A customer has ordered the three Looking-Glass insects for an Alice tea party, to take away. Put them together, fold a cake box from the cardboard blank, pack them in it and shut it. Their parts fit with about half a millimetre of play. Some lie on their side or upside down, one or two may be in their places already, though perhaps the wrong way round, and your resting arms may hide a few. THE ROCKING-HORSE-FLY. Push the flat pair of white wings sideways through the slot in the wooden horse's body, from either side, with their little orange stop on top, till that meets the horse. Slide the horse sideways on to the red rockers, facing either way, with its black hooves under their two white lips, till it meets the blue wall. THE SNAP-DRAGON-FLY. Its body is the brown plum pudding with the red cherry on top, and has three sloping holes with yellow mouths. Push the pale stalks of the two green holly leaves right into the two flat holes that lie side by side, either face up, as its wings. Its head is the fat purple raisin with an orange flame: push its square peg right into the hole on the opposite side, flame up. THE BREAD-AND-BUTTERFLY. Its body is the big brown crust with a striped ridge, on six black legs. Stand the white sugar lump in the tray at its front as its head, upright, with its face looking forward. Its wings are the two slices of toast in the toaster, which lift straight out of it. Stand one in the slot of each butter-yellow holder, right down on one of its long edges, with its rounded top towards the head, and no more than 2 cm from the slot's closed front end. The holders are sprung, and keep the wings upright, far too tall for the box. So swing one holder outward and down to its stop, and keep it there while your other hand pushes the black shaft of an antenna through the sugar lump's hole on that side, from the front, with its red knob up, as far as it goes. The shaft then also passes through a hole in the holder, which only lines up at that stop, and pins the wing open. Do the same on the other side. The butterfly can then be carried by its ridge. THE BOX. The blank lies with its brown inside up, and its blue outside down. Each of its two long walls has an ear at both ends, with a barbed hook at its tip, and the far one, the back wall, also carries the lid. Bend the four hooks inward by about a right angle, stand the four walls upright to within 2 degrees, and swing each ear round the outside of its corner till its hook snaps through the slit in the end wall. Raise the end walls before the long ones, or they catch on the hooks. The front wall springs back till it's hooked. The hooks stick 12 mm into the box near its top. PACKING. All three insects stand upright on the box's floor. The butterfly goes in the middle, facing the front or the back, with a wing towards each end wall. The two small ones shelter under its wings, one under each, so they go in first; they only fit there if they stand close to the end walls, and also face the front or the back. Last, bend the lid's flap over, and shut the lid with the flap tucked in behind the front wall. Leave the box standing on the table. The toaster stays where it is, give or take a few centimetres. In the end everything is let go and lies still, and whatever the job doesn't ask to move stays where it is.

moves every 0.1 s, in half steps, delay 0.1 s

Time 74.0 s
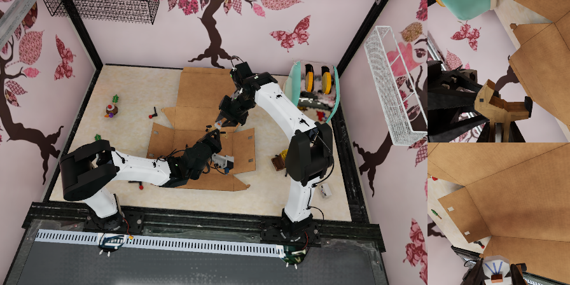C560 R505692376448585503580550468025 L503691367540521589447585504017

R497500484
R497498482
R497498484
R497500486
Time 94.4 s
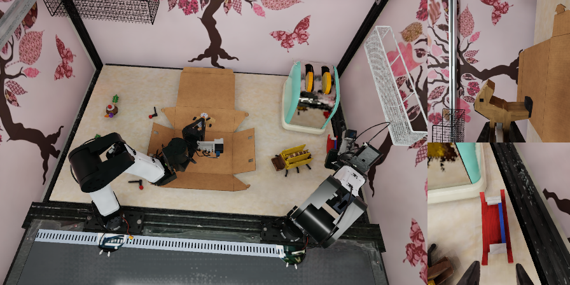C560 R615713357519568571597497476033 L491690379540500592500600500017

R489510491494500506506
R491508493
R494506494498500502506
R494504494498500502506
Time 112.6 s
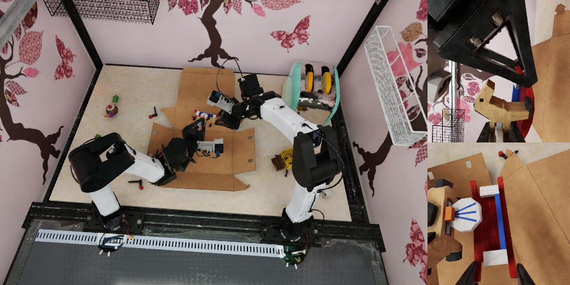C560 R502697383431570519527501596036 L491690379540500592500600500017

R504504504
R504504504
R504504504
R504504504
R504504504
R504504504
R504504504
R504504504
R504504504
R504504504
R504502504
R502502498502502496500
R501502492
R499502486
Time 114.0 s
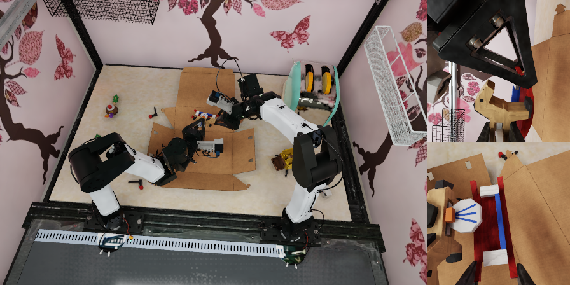C560 R502697383431570519527500596036 L491690379540500592500600500017

R499500488
R500500494
hold
R502502504
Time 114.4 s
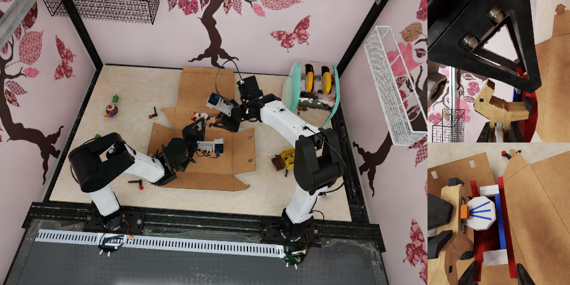C560 R502697381431570519527500596036 L491690379540500592500600500017

R502502504
R502502504
R502502504
R502502504
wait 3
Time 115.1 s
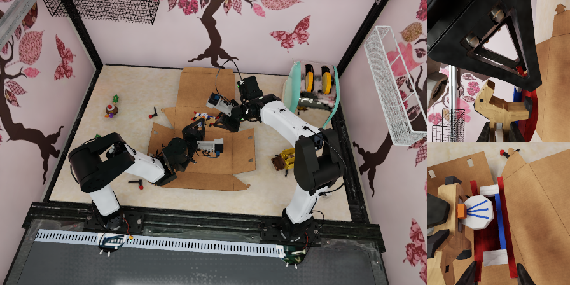C560 R502697381432571520528499596036 L491690379540500592500600500017

hold
hold
R496500494
R495500488
R495500484498500498500
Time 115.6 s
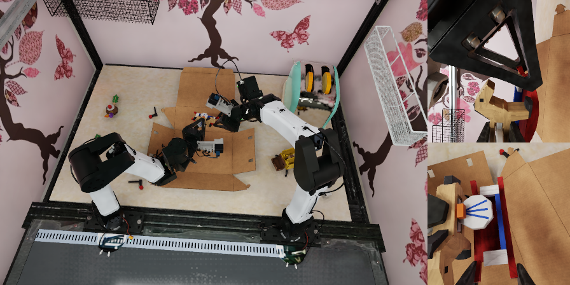C560 R502698381432571520528499596036 L491690379540500592500600500017

R499500484
R501500488
R503504492
R503504492
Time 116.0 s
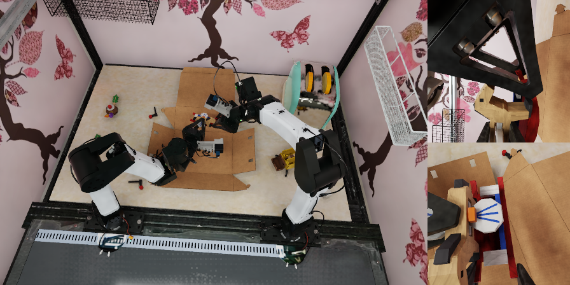C560 R501697380433571520527498596036 L491690379540500592500600500017

R504504494
R504504494
R504504494
R504504494
R504504494
R502504494
R502504494
R502504496
R502502496
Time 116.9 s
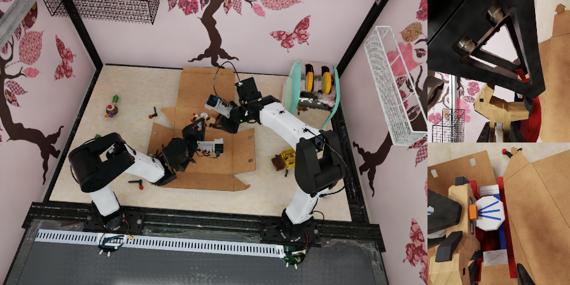C560 R501697379433571520528499596036 L491690379540500592500600500017

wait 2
R499500492
R497498486496498500500
R497498484
R497498488
R499500492
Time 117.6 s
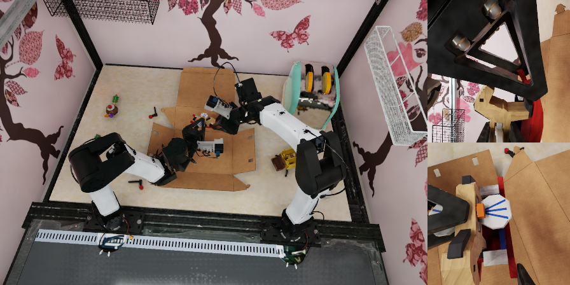C560 R501697378433572519527500596036 L491690379540500592500600500017

R498500494
R500500496
R498500496
R498500496
R498500496
R500500496
R498500496
R498500496
R500500496
R498500496
R498500496
R497500490
R497500484
R495498480
R493498481
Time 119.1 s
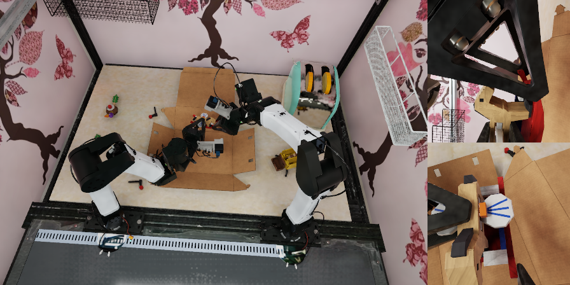C560 R501697377433572520528500596036 L492690378540500592500600500016

R493500483
R493500484
R493502484
R493502484
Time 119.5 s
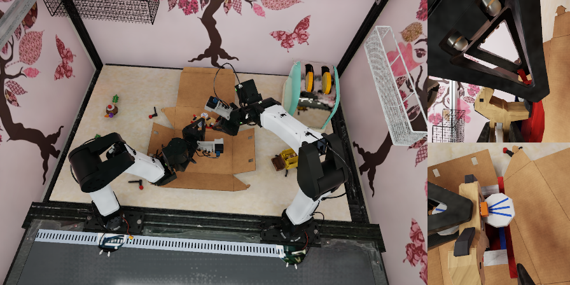C560 R501697377434572521529499596036 L492690378540500592501600500016

R493500484
R493500484
R493502484
R493502484
R493502484
R493502484
R493500484
R493500484
R493500486
R495500486
R495500488
R497500492
R497500492
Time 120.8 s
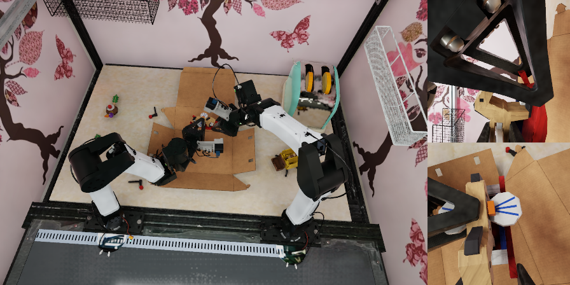C560 R501697376434572520528499596036 L491690379540500592501600500016

R497500492
R497498490
R497498486498496500500
R497498486
R497498488
R497498490
R497498490
R497498490
R497498490
R497498490
R497498492
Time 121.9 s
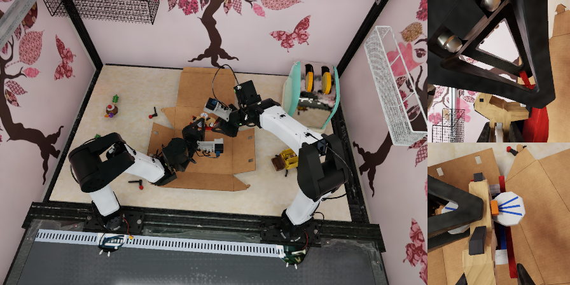C560 R501697375434572520528500596036 L491690379540500592501600500016

R497498492
R498498496
hold
hold
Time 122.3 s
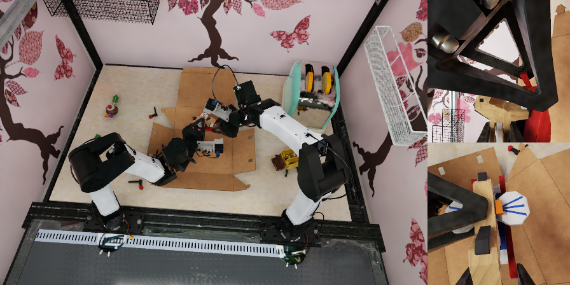C560 R501697374434573519528500596036 L492690378540500592501600500016

R498500496
R500500494500500500500
R500500494
R500500494
R496500496
R496500496
R496500498 L496500502
R496500500
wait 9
L498500500500500500514
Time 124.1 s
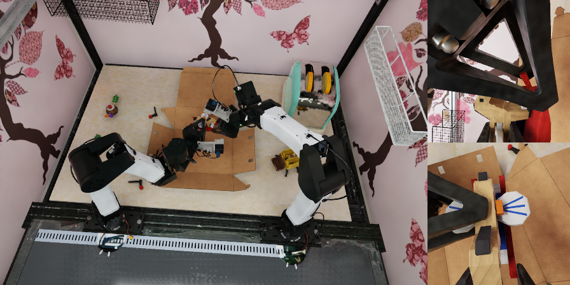C560 R501697374434573520528500596036 L492690378541500591501600500016

L500500500500500500510
L500500500500500500506
R503498508
R503498508 L497500482
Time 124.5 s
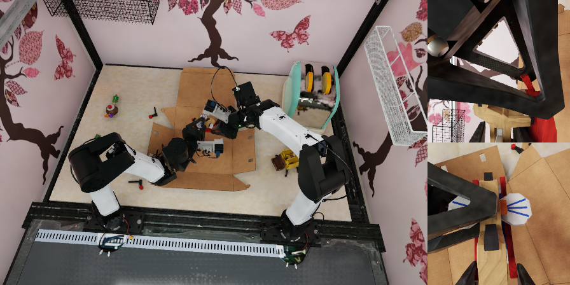C560 R500697373434573518527501596036 L491690379540500592500600500026

R503498508 L489500467
R503498508 L485500457
R507498514 L483500455
R511500517504504498500 L489498459
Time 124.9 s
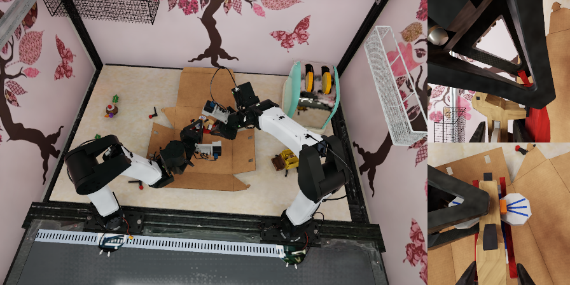C560 R499697372433572516526502597036 L489691376539501592499600500026

R509500517504504498500 L498492468502504494500
R509500515506504498500 L500490472502506494500
R507500517506504498500 L502490472502506494500
R509500517506504498500 L504488468502506494500
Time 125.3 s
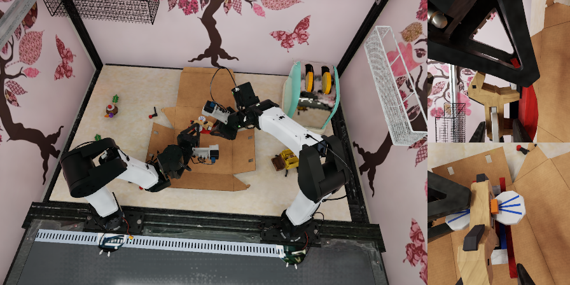C560 R499697371433572515525503597036 L486692373537502593497600499026

R509500517506506498500 L505488465502508494500
R509500517506506498500 L505488465501508492500
R509500517506504498500 L506488469501508492500
R509500519506506498500 L510490475501508492500
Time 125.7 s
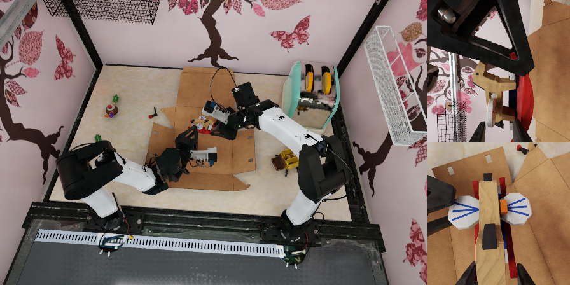C560 R499697371433572515525503597036 L485692370536502593497600499026

R509500519506506498500 L513488481503508492500
R509500517506506498500 L513488483503510492500
R509500519506506498500 L515488483501510492500
R509500519506506498500 L515488483503510492500
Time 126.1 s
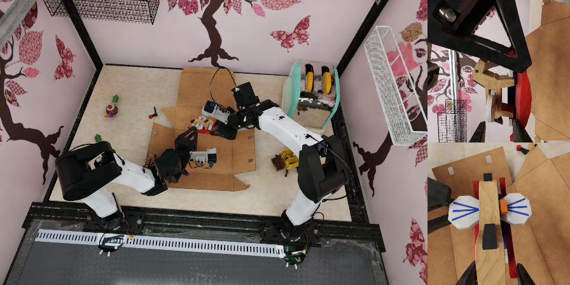C560 R499697371433572515525503597036 L484692369536502593497600499026

R509500519506506498500 L515486483503510492500
R509500519506506498500 L515486483503510492500
R509500519506506498500 L515486483503510492500
R507500517506504498500 L515486483503510492500
R507500516506504498500 L515486483503510492500
R507500514504504498500 L515486485503508492500
R507500514 L511486491501506492500
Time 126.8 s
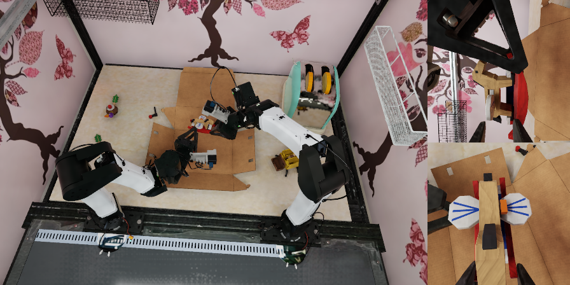C560 R499697372433572516526502597036 L485692368537502593497600499026

R507500514 L508490495502504494500
R507500512 L506492498500504494500
R507500512 L506492498500504494500
R507500512 L506492498500504496500
R507500512 L506494498
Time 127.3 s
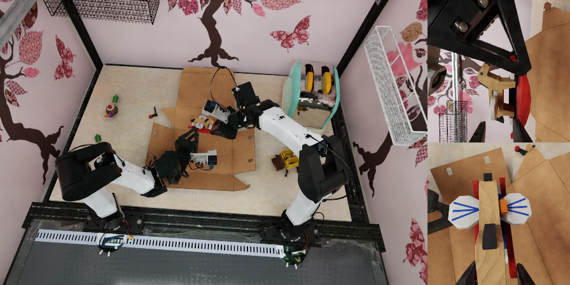C560 R499697372433572516526502597036 L485691368538501593498600500026

R505500512 L506496498
R505500512 L506496498
R505500510 L506498498
R505500510 L506496498
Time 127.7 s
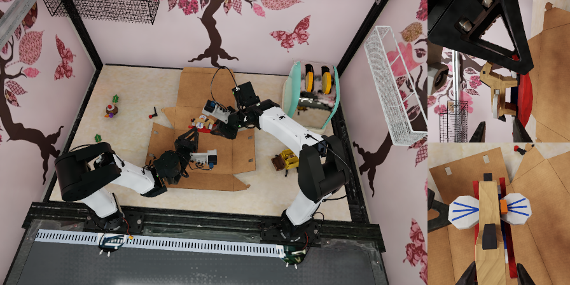C560 R500697372433572517526502596036 L485691368538500593499600500026

R503500510 L506498498
R503500510 L506498498
R503500510 L506498498
R503500508 L506498498
R503500510 L506498498
R503500508 L506498498
R503500508 L506498498
R503500508 L504498498
R502500506 L504498498
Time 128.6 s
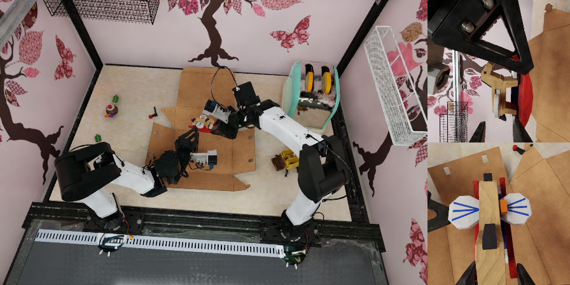C560 R500697373433573517527501596036 L486690368539500592499600500026

R500500506
R500500506
R500500504
R500500504
R500500504
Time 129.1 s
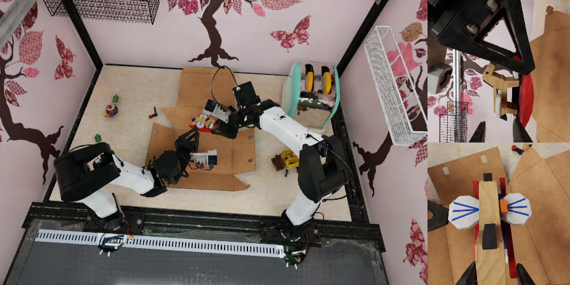C560 R500697373433573518527501596036 L486690367539500592500600500026

R500500504
R500500504
hold
hold
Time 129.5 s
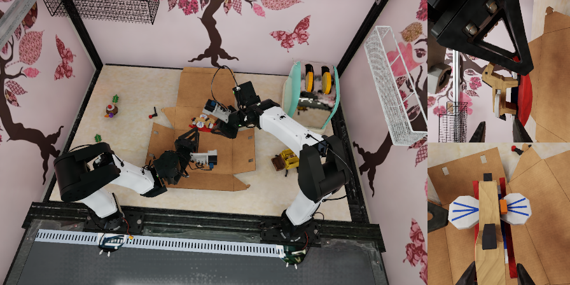C560 R500697373434572518527501596036 L486690367539500592500600500026

hold
hold
hold
hold
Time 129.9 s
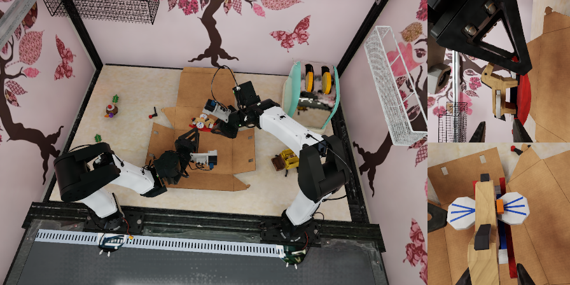C560 R500697373434573518527500596036 L486690367539500592500600500026

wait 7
L495500488
L488500475
L477500464498498498500
L465504463496494496500
L444504480485484487500
